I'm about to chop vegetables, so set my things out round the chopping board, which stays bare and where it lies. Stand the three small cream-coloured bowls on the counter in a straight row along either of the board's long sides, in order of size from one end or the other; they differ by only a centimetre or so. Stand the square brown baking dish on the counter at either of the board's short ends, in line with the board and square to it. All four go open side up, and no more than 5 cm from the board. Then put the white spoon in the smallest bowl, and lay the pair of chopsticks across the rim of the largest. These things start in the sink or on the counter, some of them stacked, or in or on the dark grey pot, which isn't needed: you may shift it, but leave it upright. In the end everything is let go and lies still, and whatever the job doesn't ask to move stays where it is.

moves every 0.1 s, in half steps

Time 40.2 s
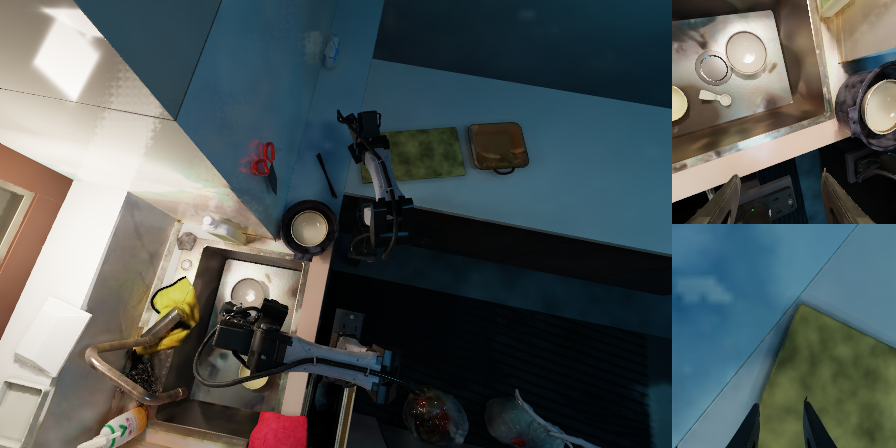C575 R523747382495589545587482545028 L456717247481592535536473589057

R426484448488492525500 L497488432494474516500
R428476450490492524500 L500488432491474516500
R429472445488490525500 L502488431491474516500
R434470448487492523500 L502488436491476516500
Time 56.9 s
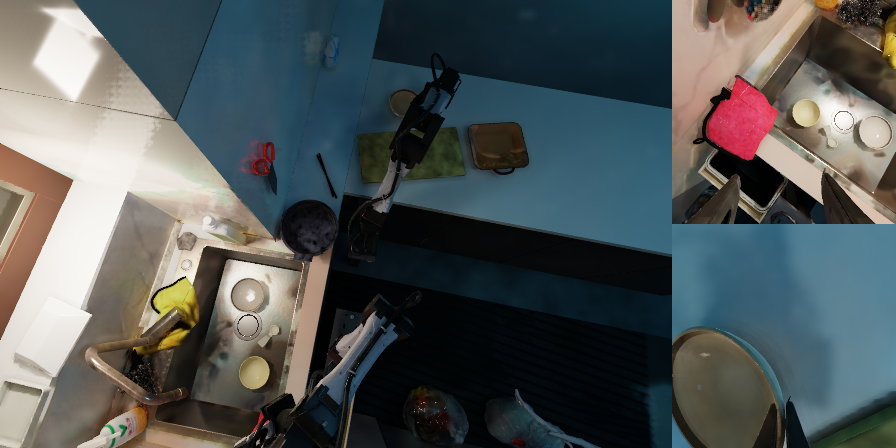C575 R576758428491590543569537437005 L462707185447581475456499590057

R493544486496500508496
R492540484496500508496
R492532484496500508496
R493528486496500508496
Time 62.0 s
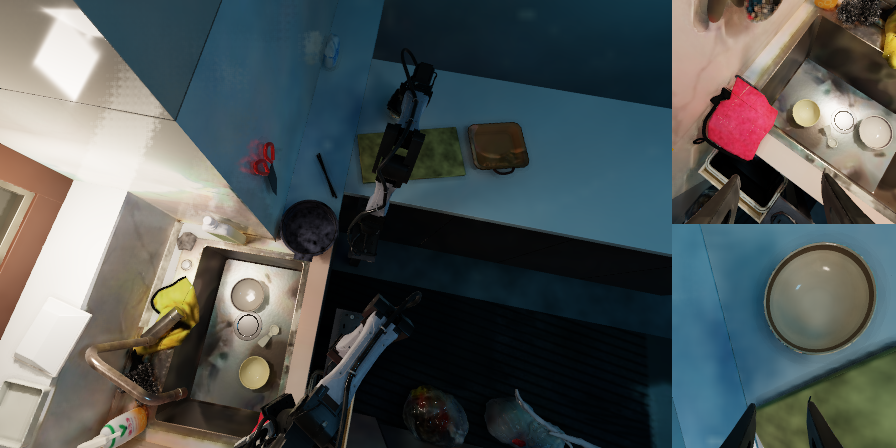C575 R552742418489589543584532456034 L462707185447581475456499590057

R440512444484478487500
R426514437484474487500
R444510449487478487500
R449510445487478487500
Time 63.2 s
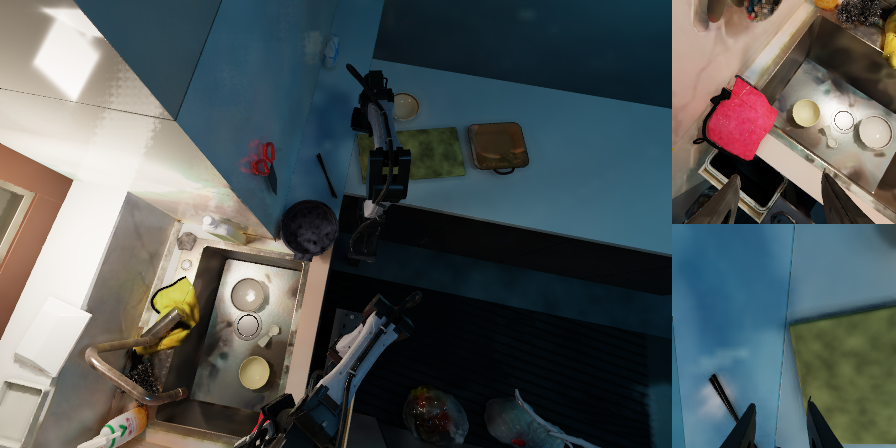C575 R521739396487596524598516489034 L462707185447581475456499590057

R457514425488472486500
R459512422488472486500
R459514419488470486500
R467516423489472488500
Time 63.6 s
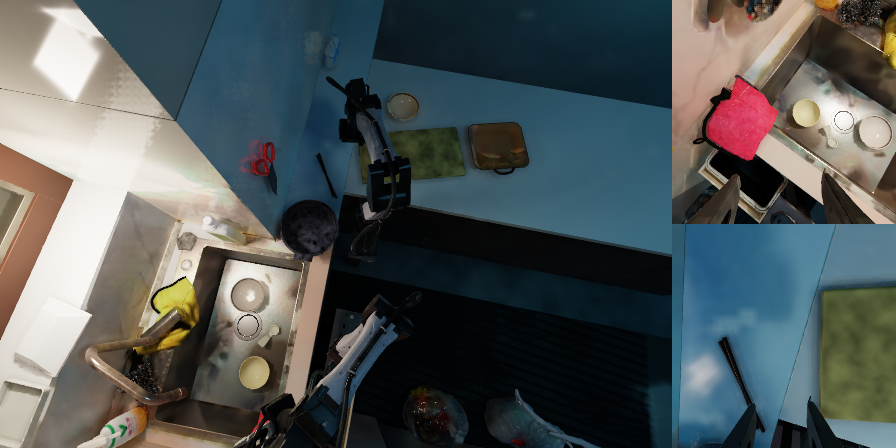C575 R512738385488598518599512504034 L462707185447581475456499590057

R470514424489472488500
R471514418489470488500
R478516425489474488500
R482514423490472490500
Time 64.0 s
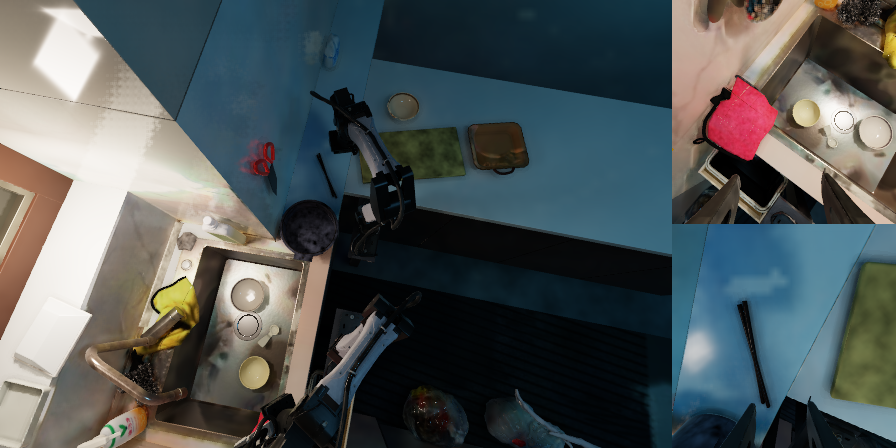C575 R505737375488598513598509519034 L462707185447581475456499590057

R480516417489470488500
R488516429490474490500
R491514429492474491500
R491516419490472490500
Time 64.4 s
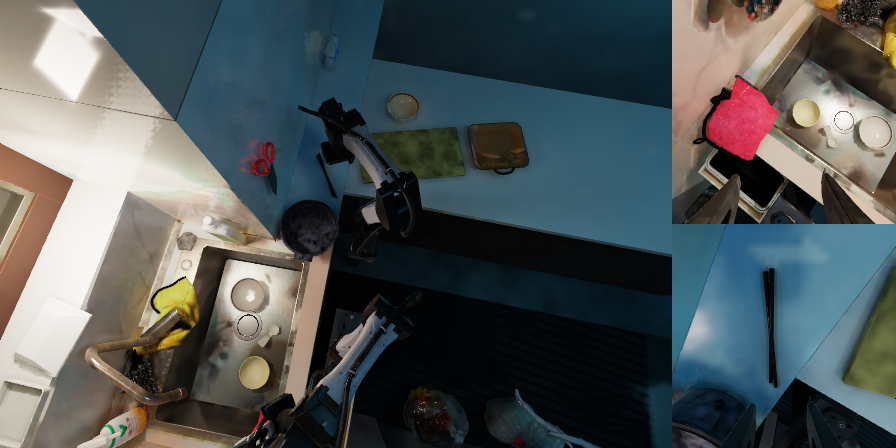C575 R501736367488599509594508532034 L462707185447581475456499590057

R495516431490476490500
R498516429492476491500
R499516421490472490500
R504516435492478491500
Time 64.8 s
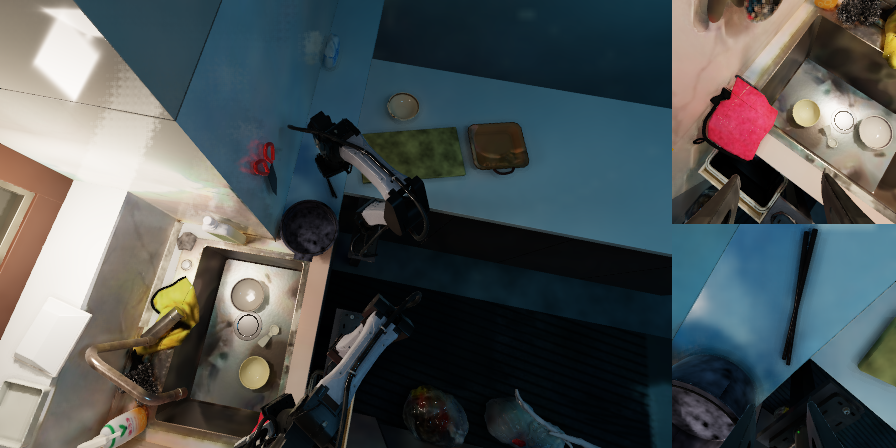C575 R498736355489599504588508548034 L462707185447581475456499590057

R505516436492478491500
R506518426489474491500
R507518411487468492500
R508514412488468493500
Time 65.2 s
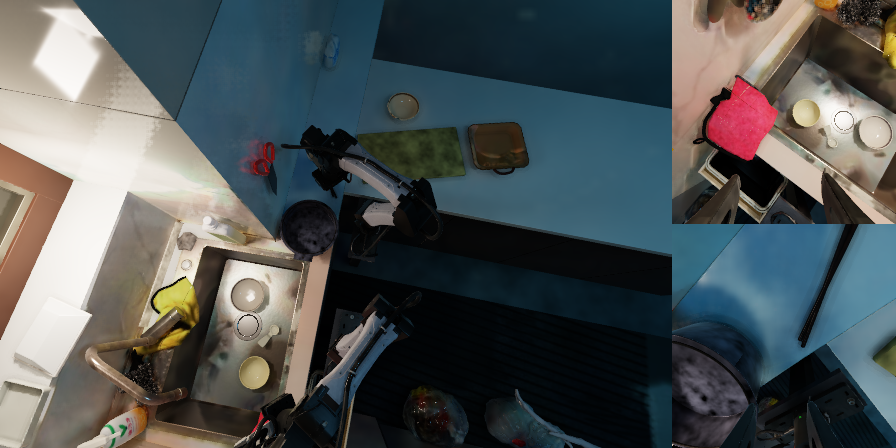C575 R496735343490600500577508563034 L462707185447581475456499590057

R511514413488466493500
R513516416487466492500
R515518419484468491500
R517518421484468491500
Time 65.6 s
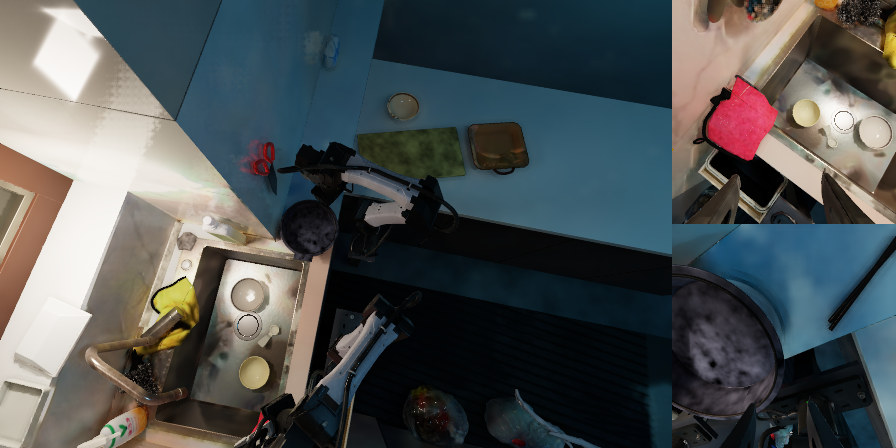C575 R496734333491599495564509576034 L462707185447581475456499590057

R516518424486466490500
R517516426486466490500
R518518430487468487500
R517518433487468487500
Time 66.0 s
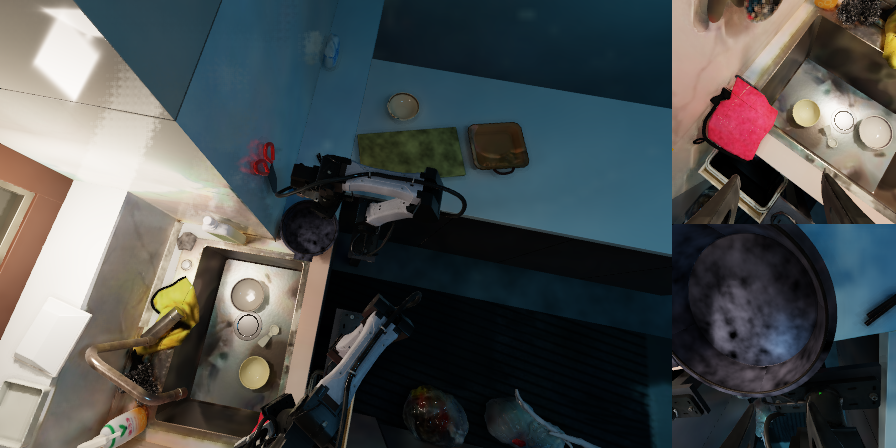C575 R496734320494599488544513589034 L462707185447581475456499590057

R514518435488466486500
R512518436490466485500
R505516436492466484500
R497510439493466486500
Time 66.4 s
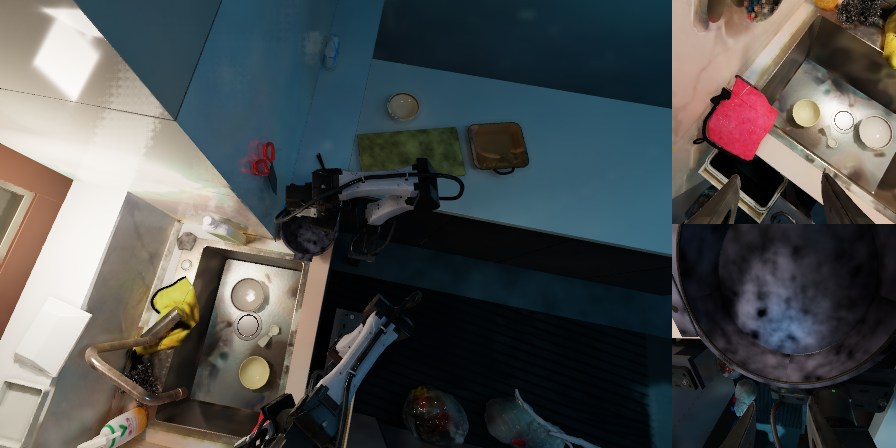C575 R496735310503599483524515596034 L462707185447581475456499590057

R480504439496466491500
R463500435499464498500
R449500435501468504500
R444502439503470505500
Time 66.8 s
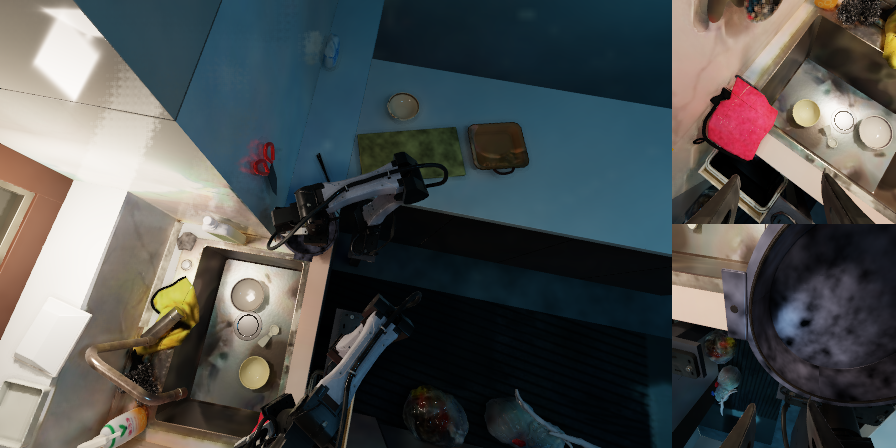C575 R491735301507598484506516599034 L462707185447581475456499590057

R453504455506478506500
R448508458507480507500
R441510460510482510500
R440512461512482511500
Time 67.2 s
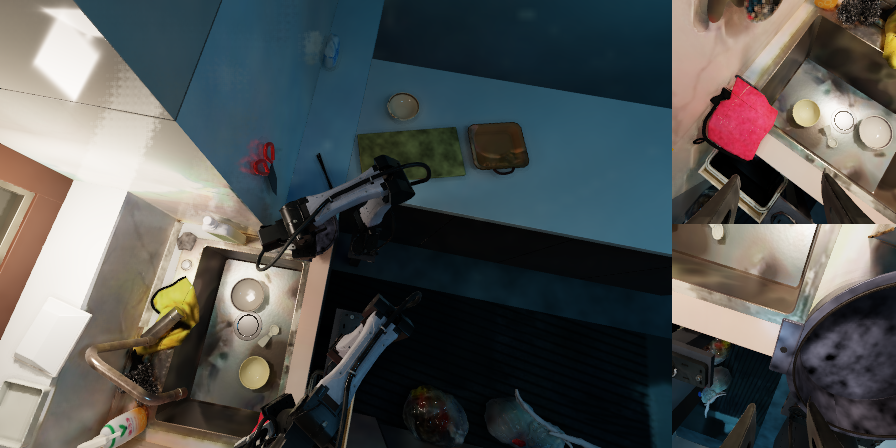C575 R480735291504599485491515598034 L462707185447581475456499590057

R440518461515482512500
R435522462516482513500
R438522465515484512500
R440530465517484510500
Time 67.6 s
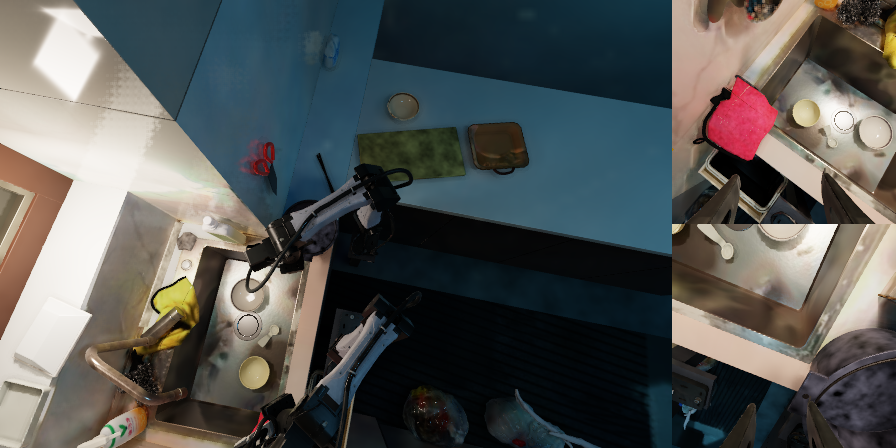C575 R471737284499599489482511598034 L462707185447581475456499590057

R439536464518484512500
R446538467518484512500
R450544469519484511500
R446548467519482511500
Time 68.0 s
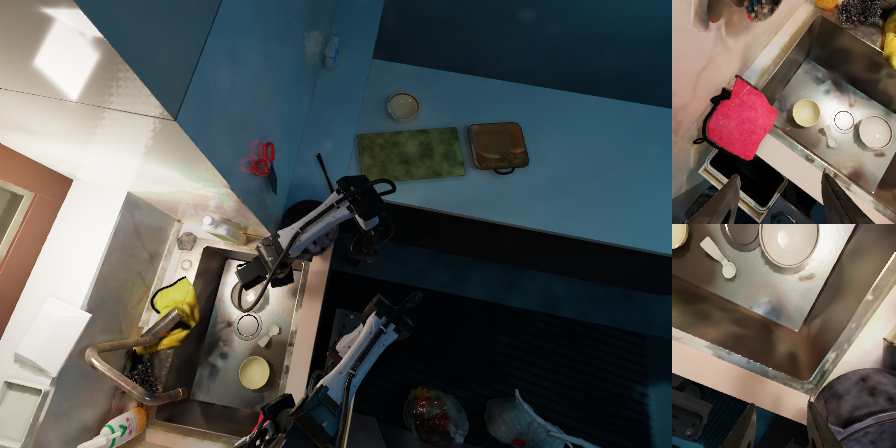C575 R461742275492600495474503597034 L462707185447581475456499590057

R451548470518484509500
R455554470521484510500
R454558468521482510500
R458554470519484511500
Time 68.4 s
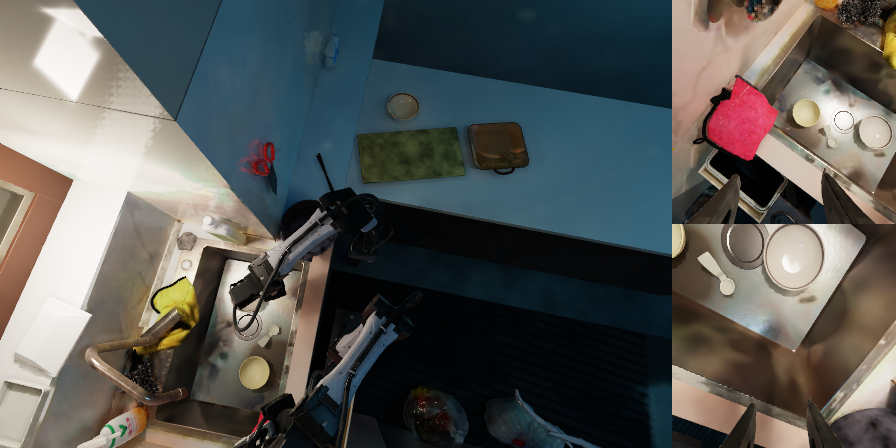C575 R453750268487599500467496594034 L462707185447581475456499590057

R459560472521484510500
R458562470522484511500
R459560472519484511500
R463566474521484510500
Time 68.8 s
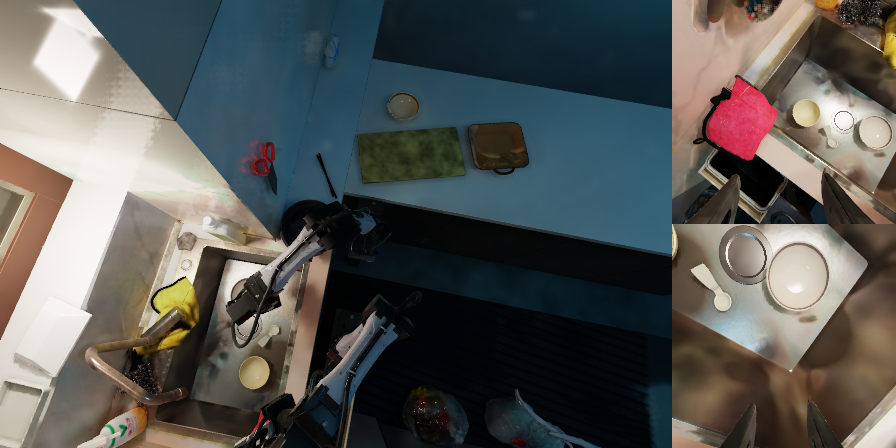C575 R447759262482598506462488591034 L462707185447581475456499590057

R460568474522484511500
R465564473521486513500
R469570475522486511500
R466572475521486513500
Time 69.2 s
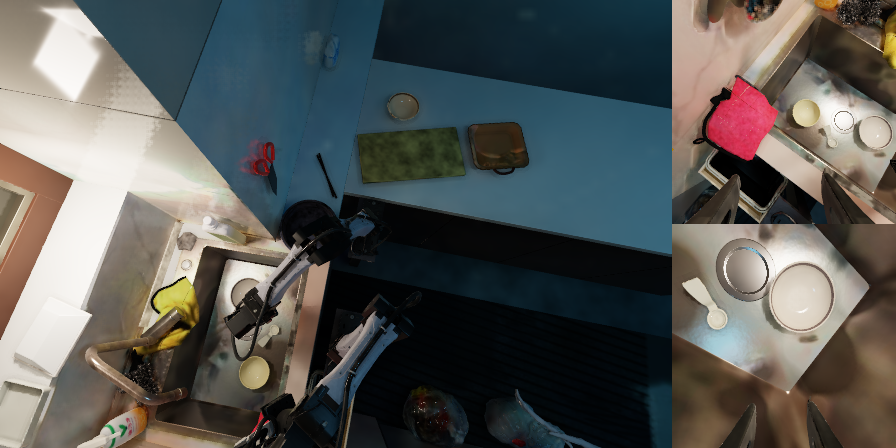C575 R441769255475596510457480588034 L462707185447581475456499590057

R467568476521486513500
R472572480522486511500
R468576478522486514500
R472570483521486513500
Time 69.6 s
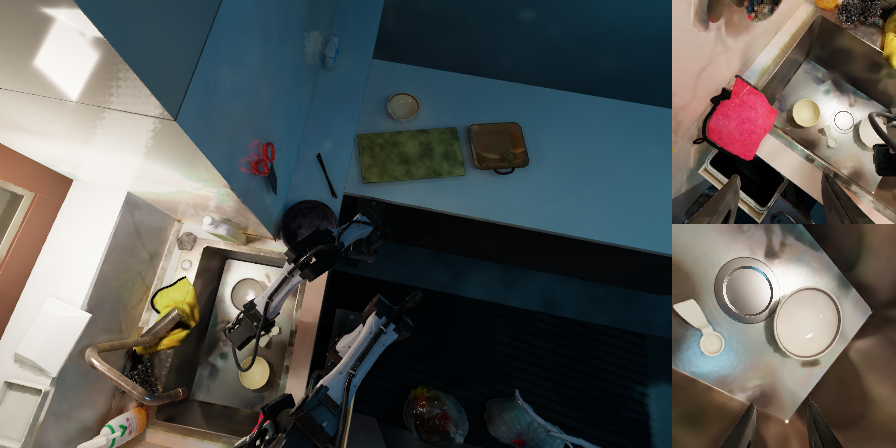C575 R435779250468594514454472584034 L462707185447581475456499590057

R475578488522488511500
R473582489522488511500
R476574492519490511500
R482574502521490510500
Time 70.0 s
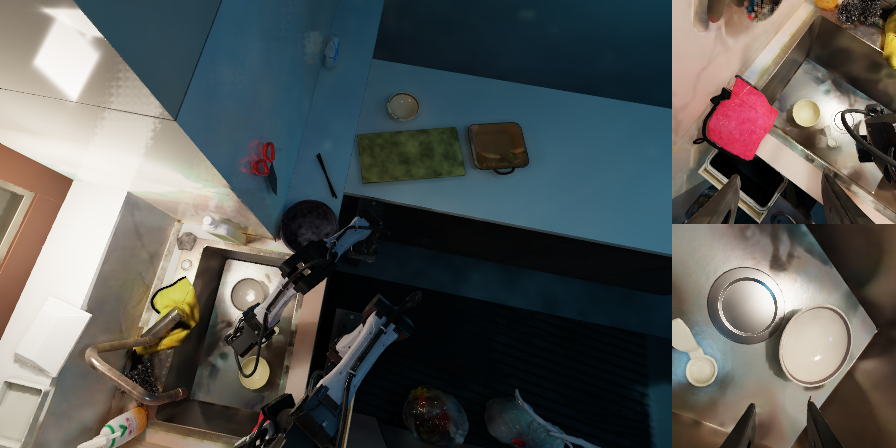C575 R431790246462591517452465580034 L462707185447581475456499590057

R482566505518492509500
R486556507517494508500
R492554513515494504500
R493548514512494504500
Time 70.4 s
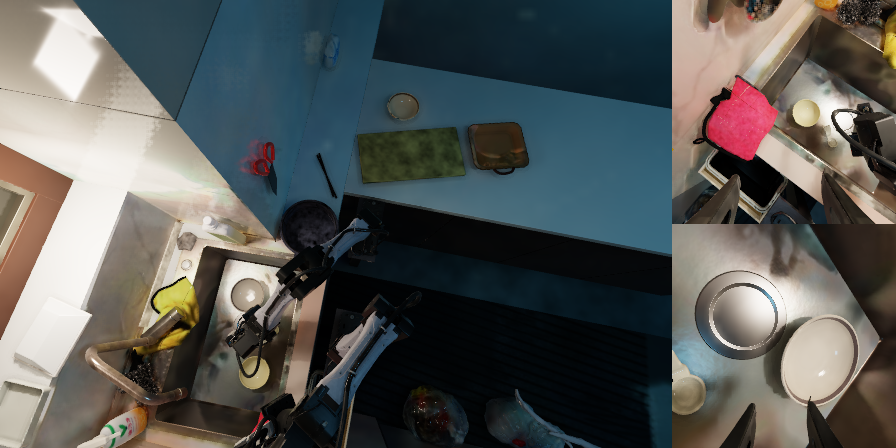C575 R428797245459589519451461578034 L462707185447581475456499590057

R494544516512496504500
R498542518513496501500
R497540521512498499500
R496538522510498500500
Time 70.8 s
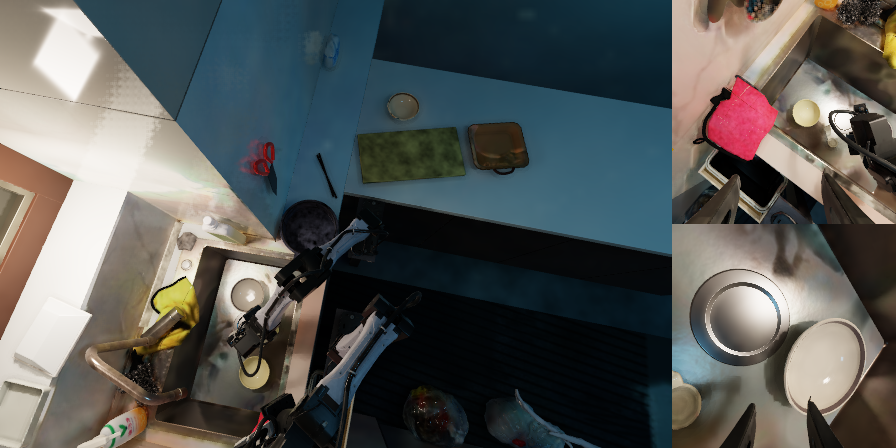C575 R428800245458589520451459577034 L462707185447581475456499590057

R494536523510498500500
R497536524510498500500
R499538527512498499500
R501534526512500499500
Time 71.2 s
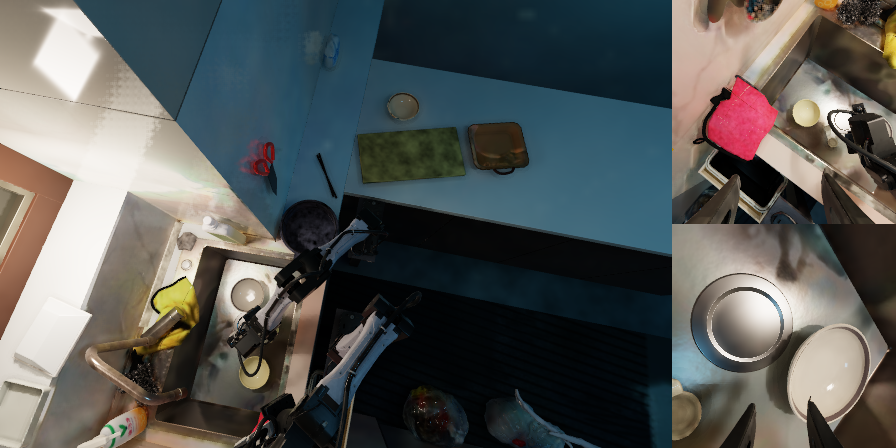C575 R427802245457588519450459577034 L462707185447581475456499590057

R502530528512500499500
R501528526510500500500
R501524526509500499500
R503526529511500498500
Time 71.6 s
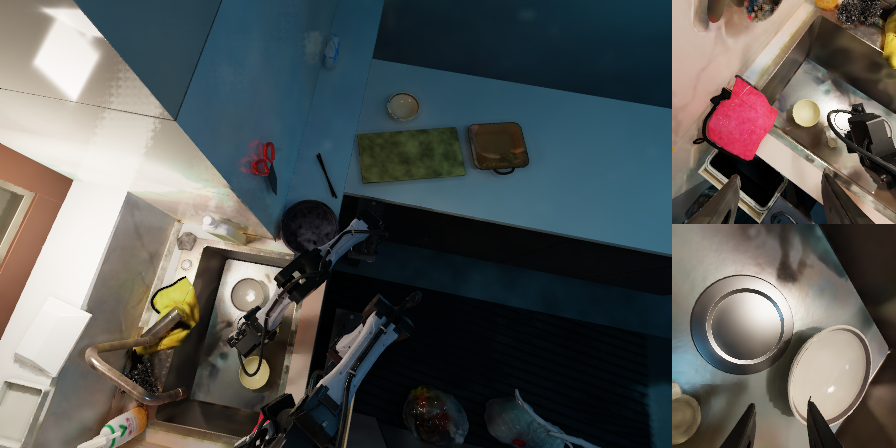C575 R427803245456588519450459577034 L462707185447581475456499590057

R505526528511500498500
R505526528511500498500
R505526528511500498500
R505526528511500498500
R505526528511500498500
R505526528511500498500
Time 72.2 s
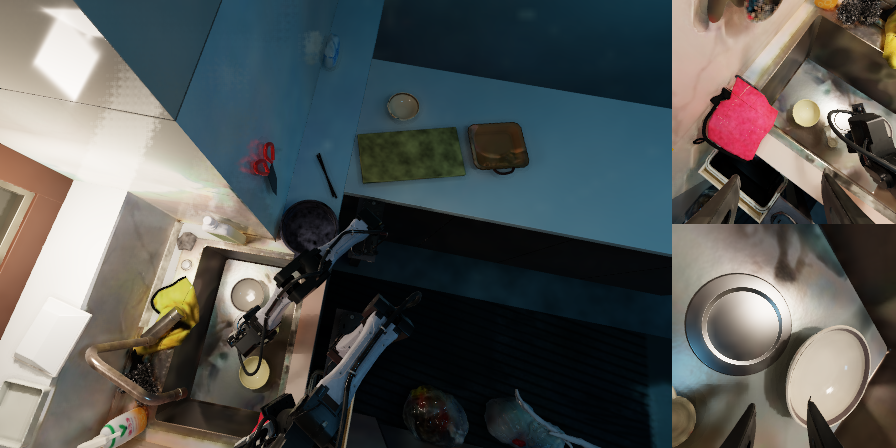C575 R426804246456588520450458576034 L462707185447581475456499590057

R507522524509500496500
R508514516508500497500
R508510512
R508508509
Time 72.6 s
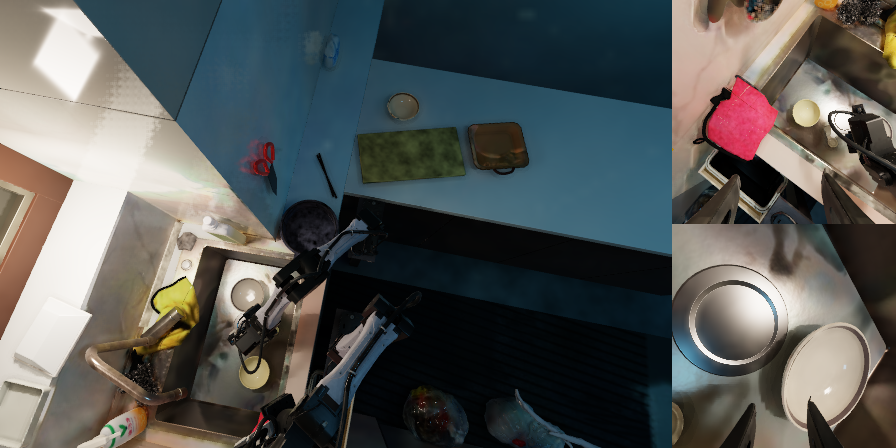C575 R426805247456587521450457575034 L462707185447581475456499590057

R508508509
R508508509
R508508509
R508508509
R510510508
R510508508
R508506504
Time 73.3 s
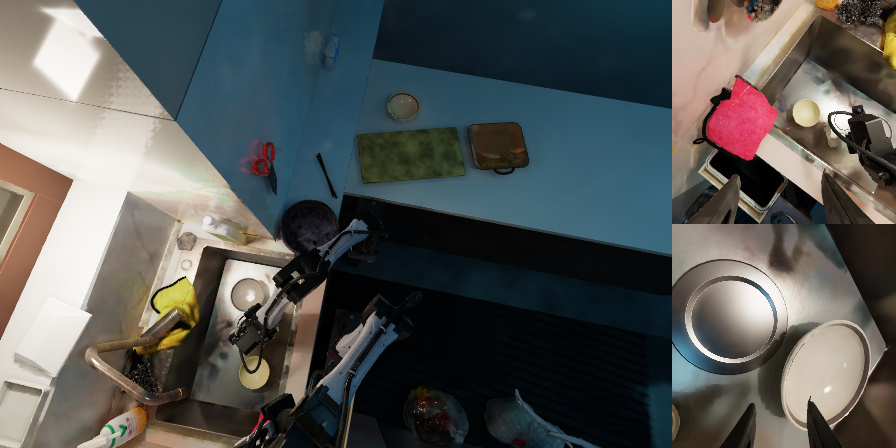C575 R426805248456587522450456575034 L462707185447581475456499590057

R505504504
R504504502
R504504502
R501510509
R500516514
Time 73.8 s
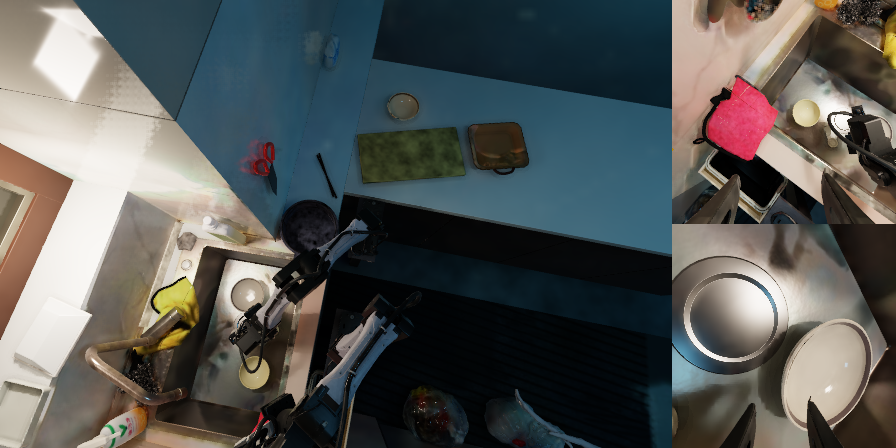C575 R427806248457587523450456574034 L462707185447581475456499590057

R496522519
R493528522
R493530519
R494530516
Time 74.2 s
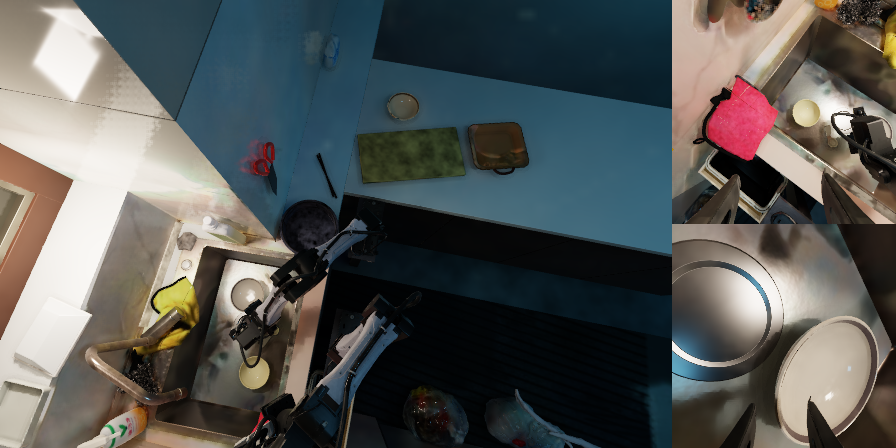C575 R425810251457587523450455574034 L462707185447581475456499590057

R496528512
R495528511
R494528509
R494528509
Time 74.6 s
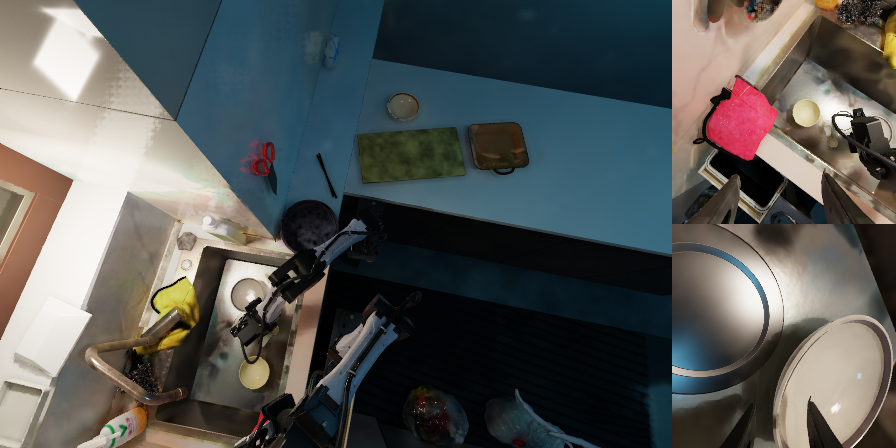C575 R425815254457587524450455574034 L462707185447581475456499590057

R494518506
R496506501
R497498495
R496498493
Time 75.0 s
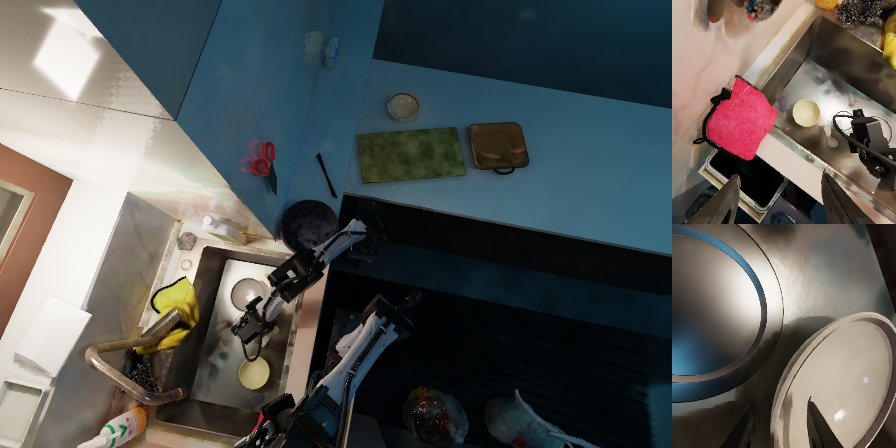C575 R425817255458587525450455574034 L462707185447581475456499590057

R497498492496500501466
R497498492496500501466
R496498493496500501488
R497498492494500499494
